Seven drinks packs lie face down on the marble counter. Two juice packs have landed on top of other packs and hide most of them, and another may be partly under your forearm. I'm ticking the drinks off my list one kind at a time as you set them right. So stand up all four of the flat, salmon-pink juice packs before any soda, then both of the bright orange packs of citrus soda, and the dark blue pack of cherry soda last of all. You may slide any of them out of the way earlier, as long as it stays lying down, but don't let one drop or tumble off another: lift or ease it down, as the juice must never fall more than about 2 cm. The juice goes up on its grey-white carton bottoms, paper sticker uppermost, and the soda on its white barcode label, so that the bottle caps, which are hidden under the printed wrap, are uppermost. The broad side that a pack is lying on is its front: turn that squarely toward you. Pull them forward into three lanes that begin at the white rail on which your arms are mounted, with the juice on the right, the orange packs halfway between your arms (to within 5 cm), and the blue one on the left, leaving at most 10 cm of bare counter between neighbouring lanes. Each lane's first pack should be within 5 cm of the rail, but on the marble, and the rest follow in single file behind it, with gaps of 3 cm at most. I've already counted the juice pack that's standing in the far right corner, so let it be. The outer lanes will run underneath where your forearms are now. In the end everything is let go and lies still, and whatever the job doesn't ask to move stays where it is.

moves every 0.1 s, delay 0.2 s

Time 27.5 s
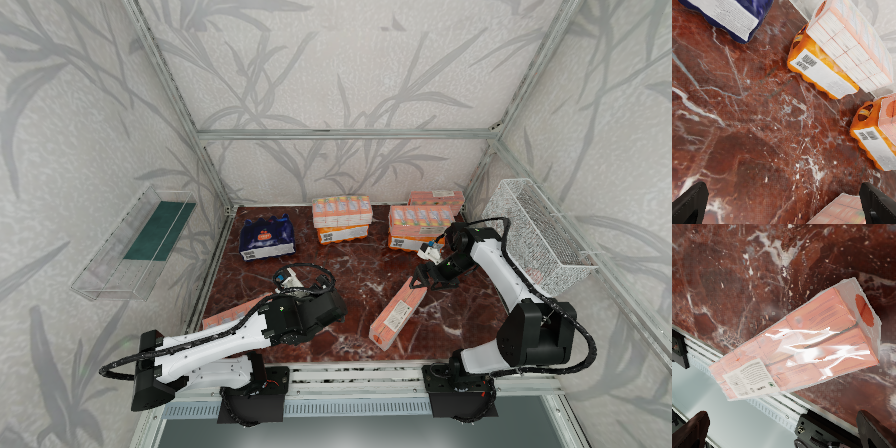C550 R566685337454588489588547510093 L479669334503561579572444541094

R486511490487550475500 L436490507504493501500
R485515489487551475500 L438490507507492502500
R485520491489549476500 L447490507509492502500
R485523495491546477500 L456490509509492503500
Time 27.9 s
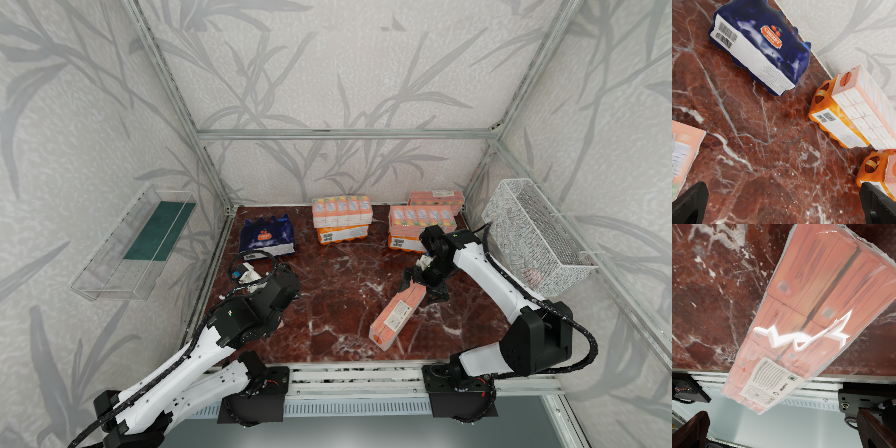C550 R558687330471594483592523470093 L452663337488557581562440551094

R493520502495535483500 L481493509507499501500
R500514507500524488500 L500494509505505500500
R505506510504515493500 L513497508504509499500
R506504510505509495500 L513498507503508498500
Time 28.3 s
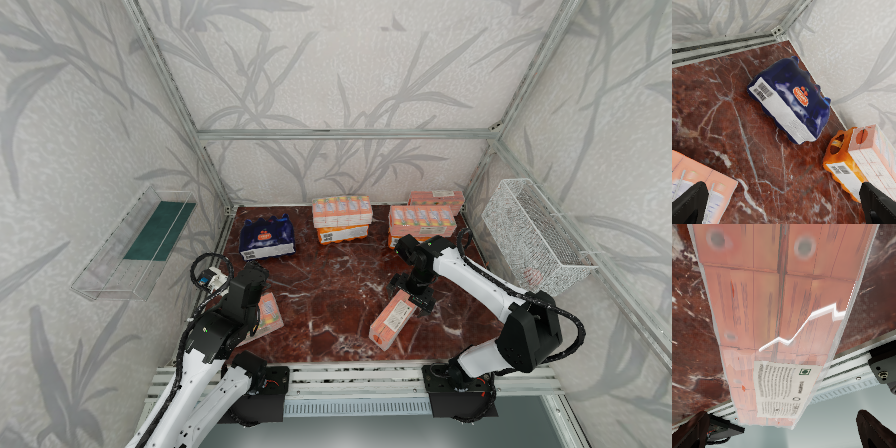C550 R552692325483596478579500439093 L434661337472551581555439557094

R506503510505506496500 L512499506503507498500
R505503509505504497500 L511499505503506497500
R504503507505503497500 L510498504503505497500
R503502505504501498500 L506497503502503498500
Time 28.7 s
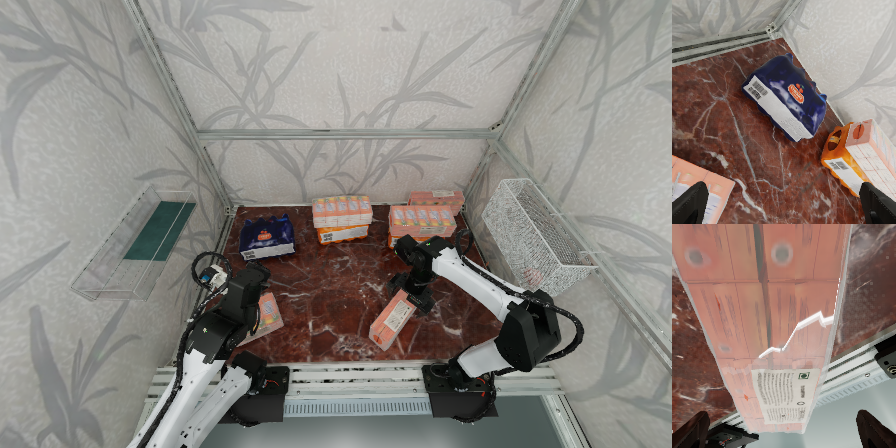C550 R552693326485597480574498432093 L436661338475550583557439555094

R502500503 L504498502
R501498502 L502500501
R500497500
R500498499
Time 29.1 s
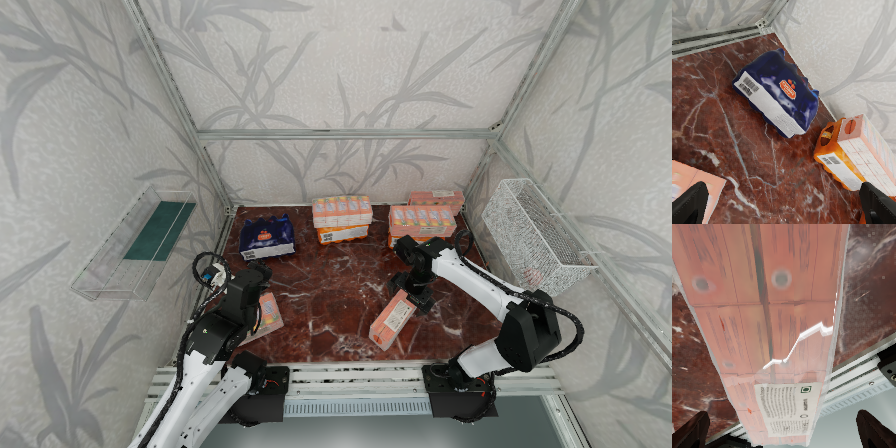C550 R553694328487598483572498431093 L438660339478549585558437551094

hold
hold
hold
R496500499
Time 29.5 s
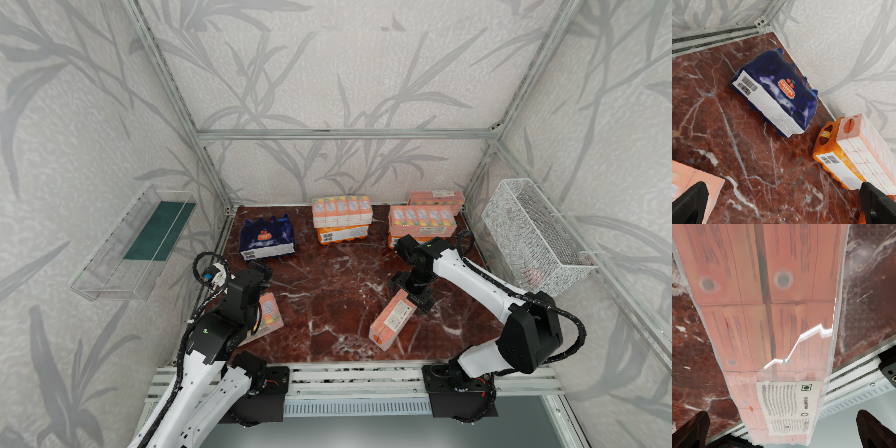C550 R553694328487598484572499431093 L438660339479549585558436551094

R493500499499498500500
R494503499
R495506500
R496513501
R496519501
R497521500
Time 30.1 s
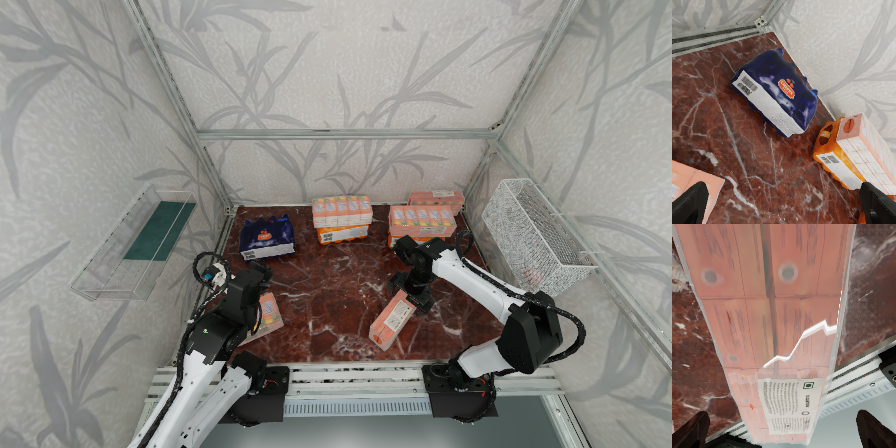C550 R552694328487598485573499432093 L438660339479549585558436551094

R496519501
R496516503
R496515502
R496515502
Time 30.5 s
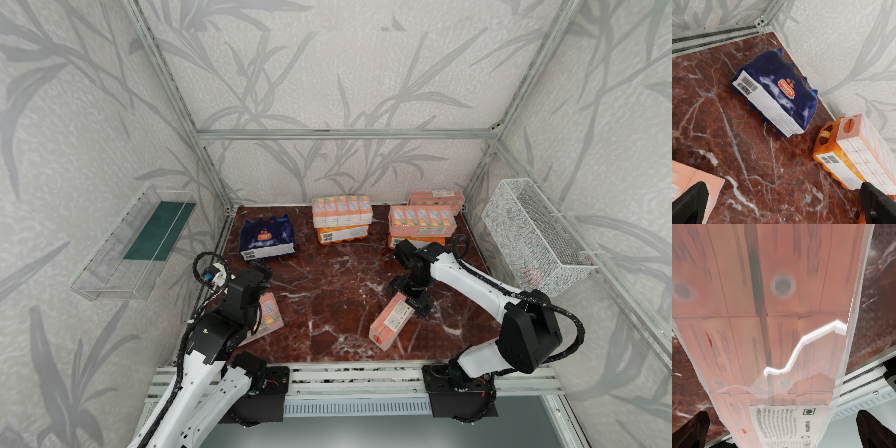C550 R553699327487598484573499432093 L438660339479549585558436551094

R496515501
R496515501
R497512501
R497508501
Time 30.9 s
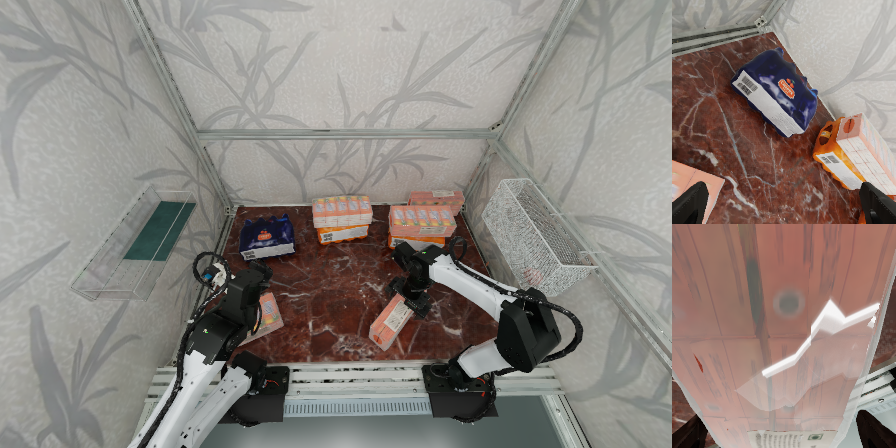C550 R552702327487598485573499432093 L438660339479549585558436551094

R497506501
R497505500498500500460
R497505500498500500460
R498505499498500500460
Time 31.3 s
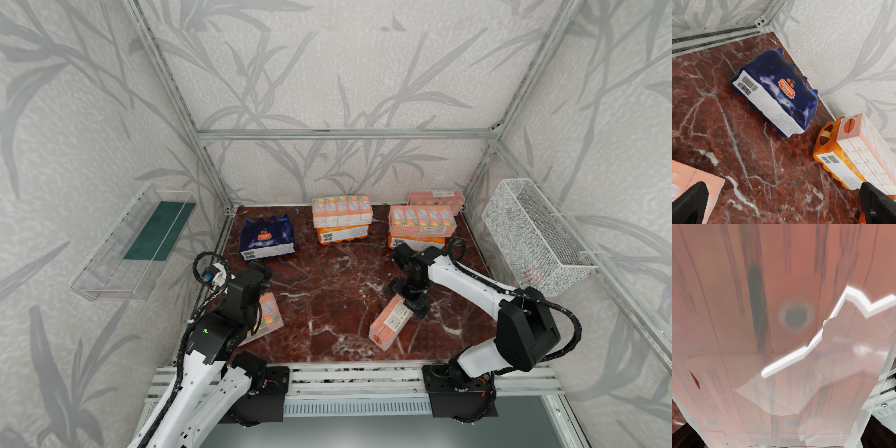C550 R552703328486598485573500432084 L438660339479549585558437551094

R499505498498500499460
R500505498498500499460
R500505498498500499460
R500505498
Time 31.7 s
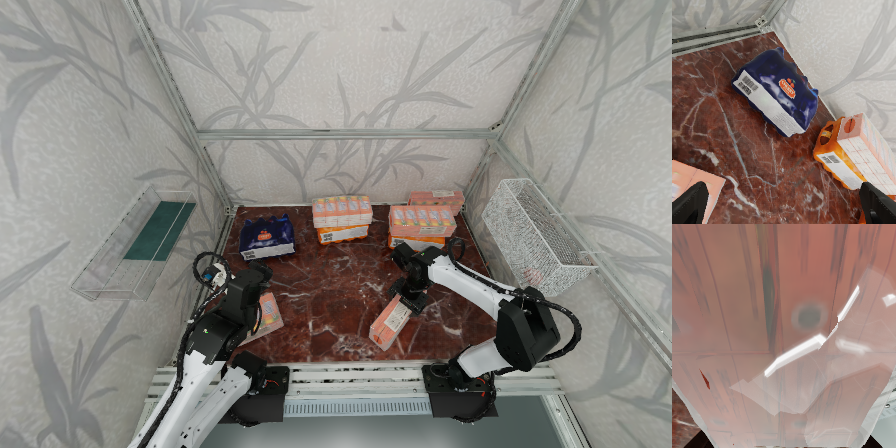C550 R552703328486598486573501432069 L438660339479549585558437551094

R500505498
R500505498
R500505498
R500505498
R500505498
R500505498
R500505498
R495497499499500502490
R490488500500500505490
R490477500500500506490
R490467500500500506490
R496459502506489508490
R503452505512478510490
R508451508518467510490
R513450510523460508490
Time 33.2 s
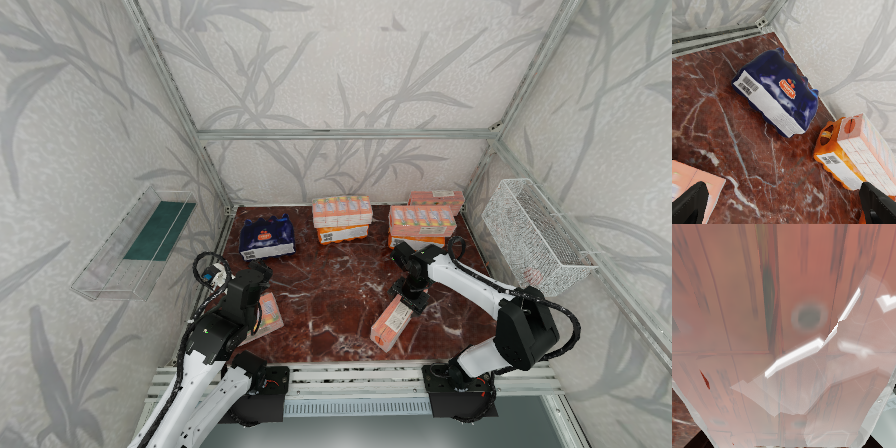C550 R553701327487598484576499435069 L438660339478549585558437551094

R514454509524456503490
R514458508523453500490
R512464507520452497490
R512466507519452496490
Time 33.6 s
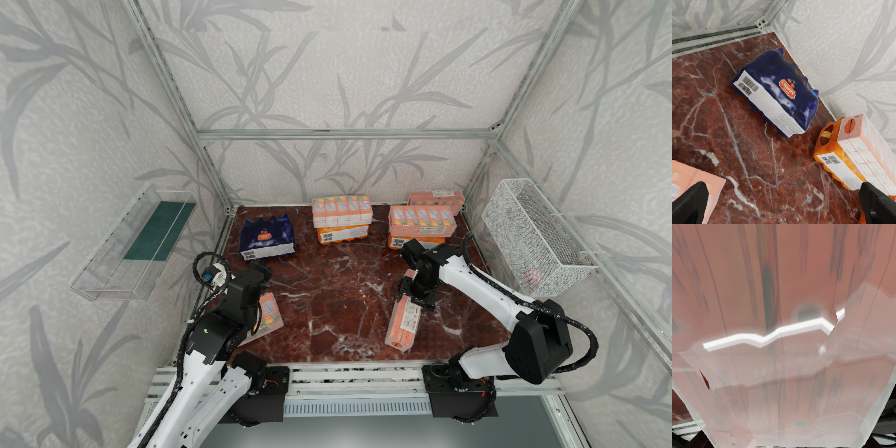C550 R558696328490599491594506465069 L438660339478549585558437551094

R511469507517451495490
R510470506516451495490
R510473504513451494490
R510476501511451493490
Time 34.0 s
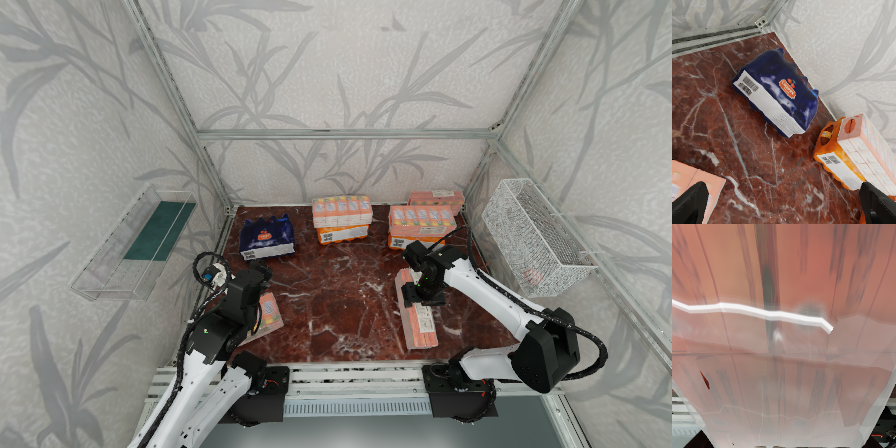C550 R564693327500600496600500510069 L438660339478549585558437551094

R512480498509451492490
R514483495507451491490
R516487490503450491490
R518490486500450490490
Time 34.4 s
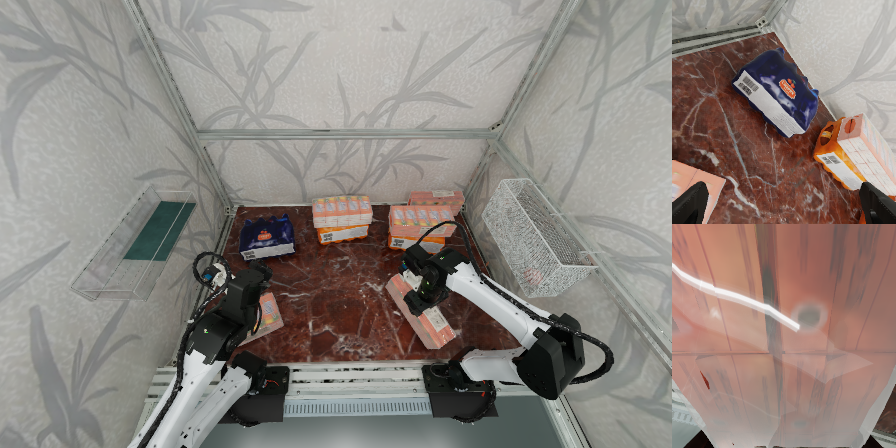C550 R566692325507600501584494553069 L438660339478549585558437551094

R520493481497450490490
R521494477495450490490
R521496474494451491490
R522497473493452492490
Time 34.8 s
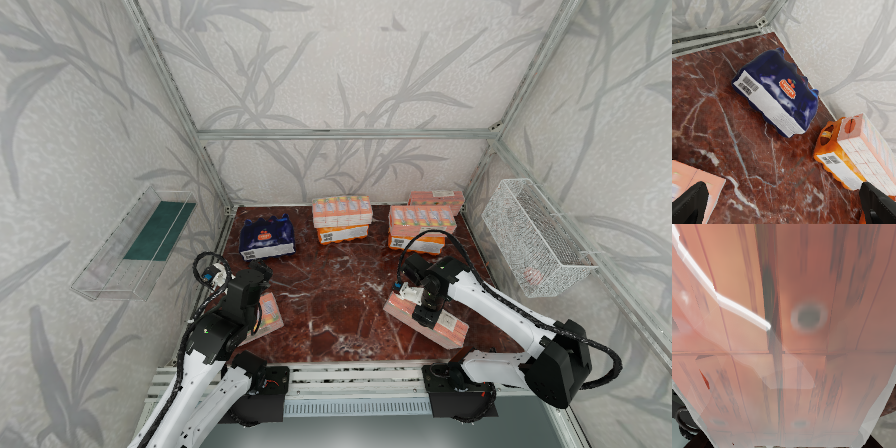C550 R570694319515599500550493586069 L438660339478549585558437551094

R518502481496463493490
R515506490498474495490
R510507497500485496490
R505506503502491498490
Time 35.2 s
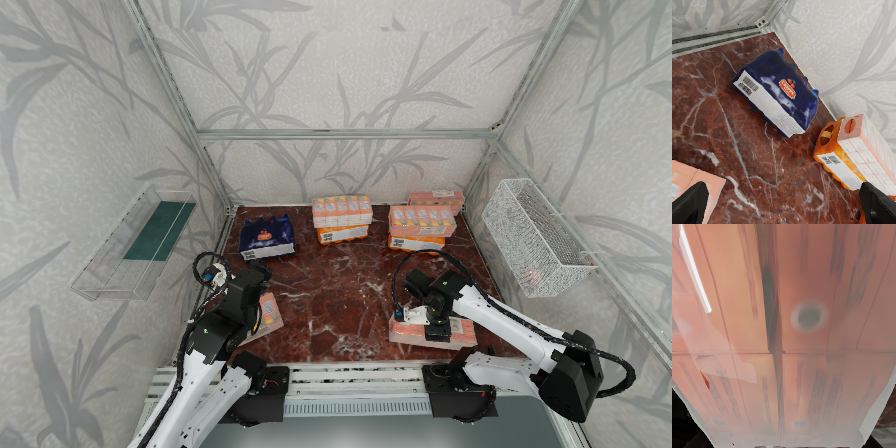C550 R574699311520598498511500599069 L438660339478549585558437551094

R500504505503495500490
R498504503502496501490
R499503503502497501490
R499503503502497501490
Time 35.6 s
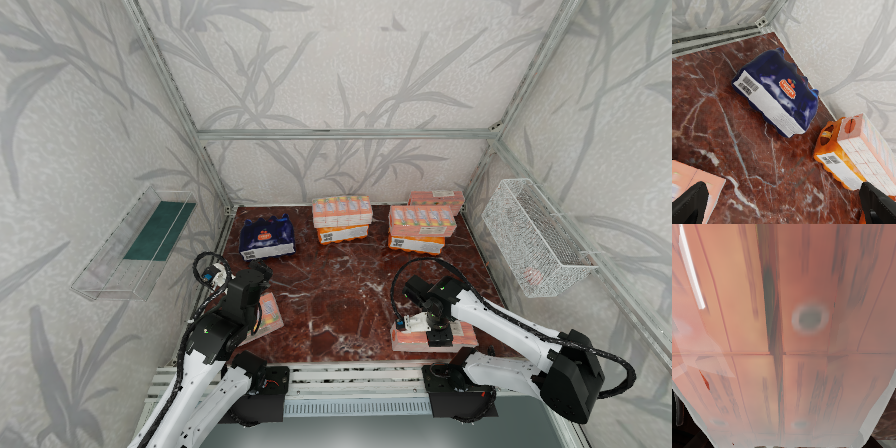C550 R576703309521598497504502600069 L438660339478549585558437551094

R499502503501497501490
R499502503501497501490
R499502502501497501490
R499502502501497501490
R499502502501497500490
R499502502501497500490
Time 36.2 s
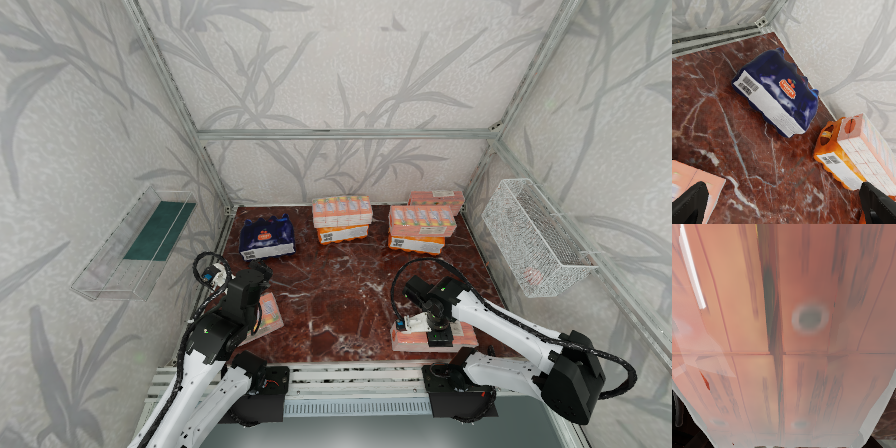C550 R576703309521598498504502600069 L438660339478549585558437551094

R499502502500497500490
R500501501500499500490
R500500500500500500490
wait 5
R500495500500500500514
R500489500500500500513
R500474503501502501512 L504500502500502500500
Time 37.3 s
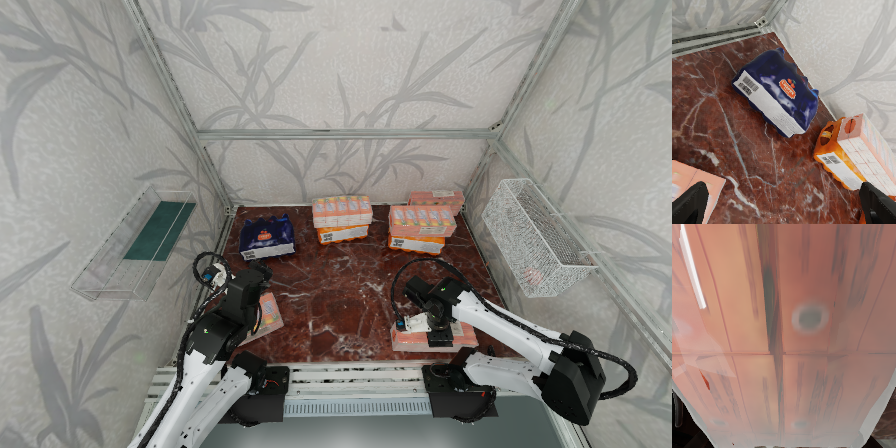C550 R576703309521598498504502600069 L438660339478549585558437551094

R500458506502503502500 L508500505499503500500
R504454517506510505500 L525502515495508502500
R510459525509517508500 L540502525492513504500
R515470534513522510500 L556499535492517505500
